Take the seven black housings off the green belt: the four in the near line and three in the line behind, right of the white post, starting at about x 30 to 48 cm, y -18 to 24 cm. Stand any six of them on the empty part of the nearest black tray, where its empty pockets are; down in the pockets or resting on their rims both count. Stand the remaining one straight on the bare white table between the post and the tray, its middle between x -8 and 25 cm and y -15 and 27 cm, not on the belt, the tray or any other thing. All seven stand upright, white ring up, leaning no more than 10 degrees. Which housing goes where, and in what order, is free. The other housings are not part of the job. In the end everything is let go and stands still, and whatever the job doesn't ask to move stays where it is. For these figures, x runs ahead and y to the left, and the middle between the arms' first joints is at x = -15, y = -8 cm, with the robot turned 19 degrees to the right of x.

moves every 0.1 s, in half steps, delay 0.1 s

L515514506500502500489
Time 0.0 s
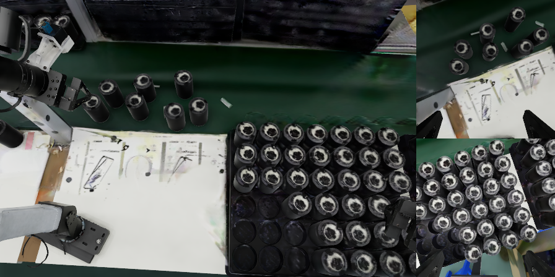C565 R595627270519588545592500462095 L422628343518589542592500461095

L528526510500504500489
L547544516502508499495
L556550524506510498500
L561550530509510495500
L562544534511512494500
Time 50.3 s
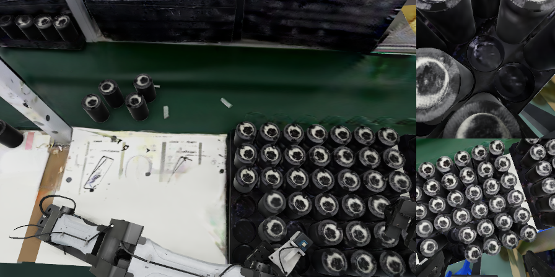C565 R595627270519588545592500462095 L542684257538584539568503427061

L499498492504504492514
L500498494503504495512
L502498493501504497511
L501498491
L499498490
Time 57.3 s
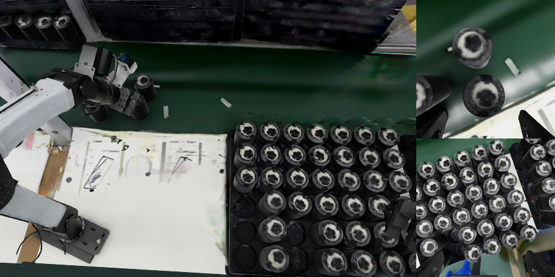C565 R595627270519588545592500462095 L440674367520588542588502453084

L506494504
L503496501
hold
hold
hold
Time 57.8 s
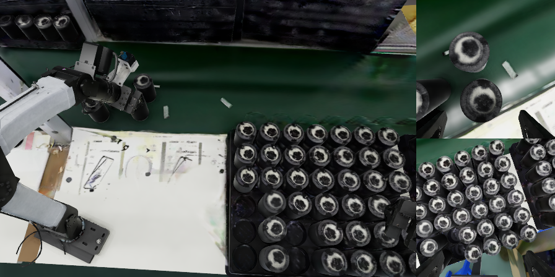C565 R595627270519588545592500462095 L441673368523588542588500452084

L496522508501500502500
L494544515
L498570520
L501594516
L502584506495502504500
L501562504
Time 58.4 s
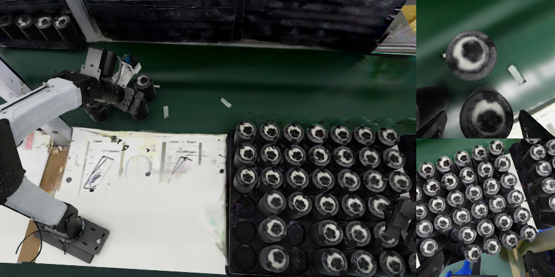C565 R595627270519588545592500462095 L441682372522588542588500452084

L501532502
L499522498
L497522491
L496526487
L495526485495500504500
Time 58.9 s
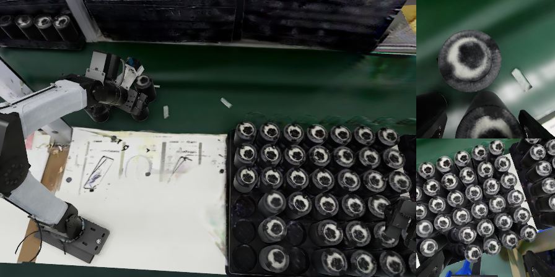C565 R595627270519588545592500462095 L442685374523587544588501452084

L495526485495500504500
L495522485495500504460
L497514492497500503460
L499504498499500503460
L499504498499500503460
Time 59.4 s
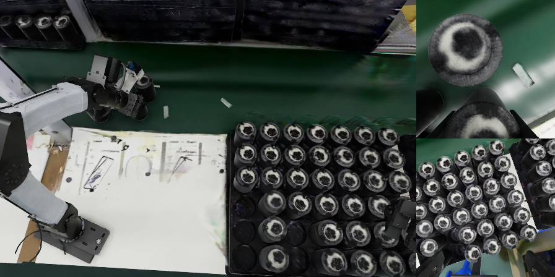C565 R595627270519588545592500462095 L441687372522588542588501452061

L499504498499500503460
L497504499501498502460
L502480487
L506456475
L511432463
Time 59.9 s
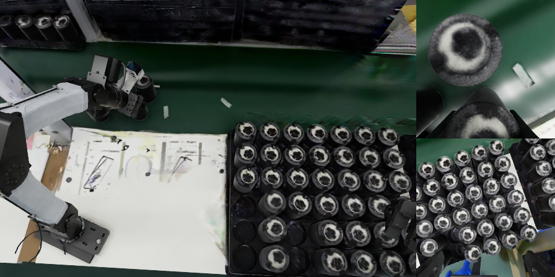C565 R595627270519588545592500462095 L441687372522588542587502451061

L515410455
L521394455503498495490
L528390457504498494490
L537400452504500494490
L541414444504500494490
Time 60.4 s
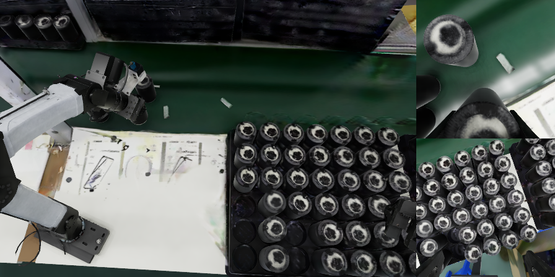C565 R595627270519588545592500462095 L445677363520590540586503449061

L547432438503500495490
L549444437503500495490
L551452439503498495490
L552458441504498494490
L552462441504498494490
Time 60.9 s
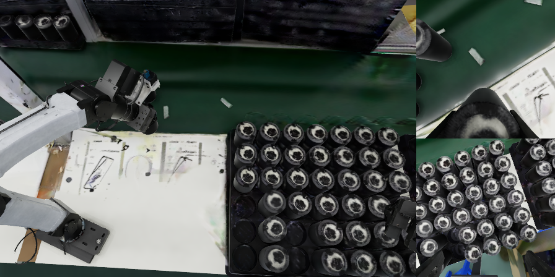C565 R595627270519588545592500462095 L457671349522590537582503443061

L550466441504498494490
L549470439503498495490
L547472438503498495490
L547470438502496493490
L548470440502496493490
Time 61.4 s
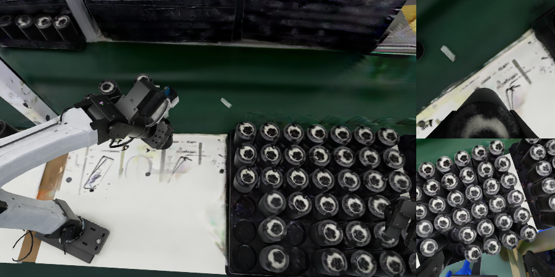C565 R595627270519588545592500462095 L470671336524591535578504437061

L549468444502496493490
L549466446502498493490
L554466448502498493490
L557468450502498493490
L559470449503498495490
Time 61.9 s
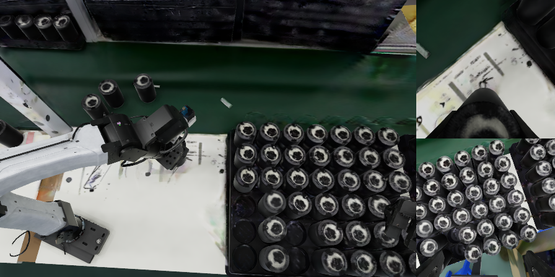C565 R595627270519588545592500462095 L479670324525591533574503433061

L556472448501498496490
L556470448501498496490
L556470448501496496490
L554470448503496495490
L554472448503496495490
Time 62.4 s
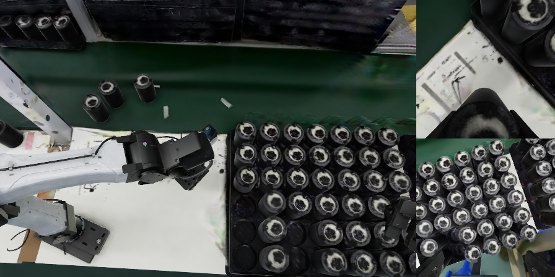C565 R595627270519588545592500462095 L492670311526592531570504429061

L554472448501496496490
L554472448501496496490
L554472448501496496490
L554474446501496496490
L554476448501496496490
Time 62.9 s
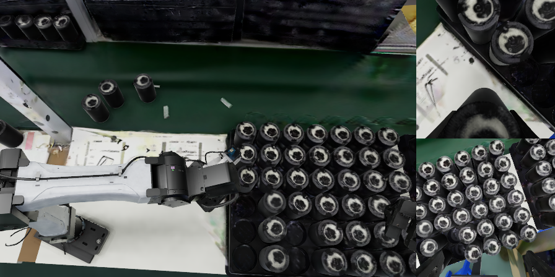C565 R595627270519588545592500462095 L504670298527592529567503426061

L556478452501496496490
L537478471501494496490
L535482484501494496490
L533484491501492497490
L539484491503492497490
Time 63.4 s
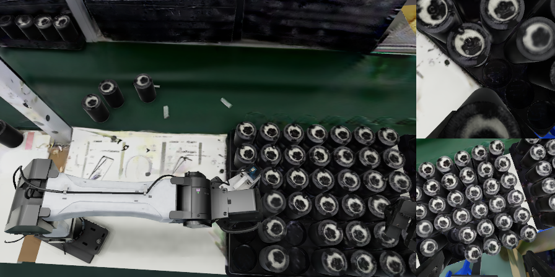C565 R595627270519588545592500462095 L514671289528592527565503424061

L532484494503494497490
L520486498503494497490
L516484505503494495490
L518484511503494495490
L519484513503494495490
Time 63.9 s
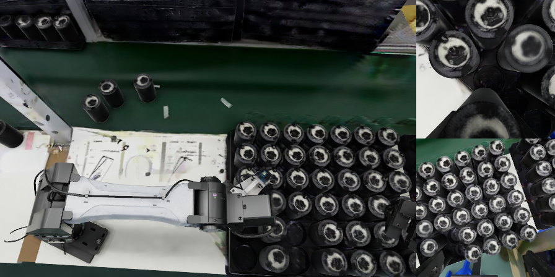C565 R595627270519588545592500462095 L519673288527592528565504424061

L523482511502494493490
L521482512502496493490
L521480514502496493490
L519478513502496493490
L517474513502494493490
